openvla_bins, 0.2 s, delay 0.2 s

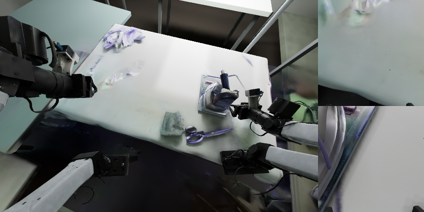R 422 -4 605, -16 -41 90, 99 -11 12, 78. L -267 -58 397, -3 -1 100, 100 -4 3, 70. Camera 562, 2 -39 -92

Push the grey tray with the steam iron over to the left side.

112 138 128 120 113 122 215 128 128 128 128 128 128 189
